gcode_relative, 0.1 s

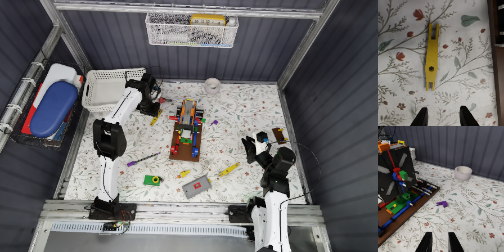R 270 -264 200, 85 47 -25, 49 -87 -1, 19. L 453 162 95, 10 -13 -99, -34 -93 9, 35. Camera -100 -15 981, 48 -1 -88, 2 -100 2

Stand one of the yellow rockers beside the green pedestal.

T1 G91 G1 X0.0 Y0.0 Z0.0 A0.0 B0.0 C0.0 S17.4
T2 G91 G1 X-0.1 Y1.7 Z-4.1 A-0.1 B0.4 C-0.1 S35.6
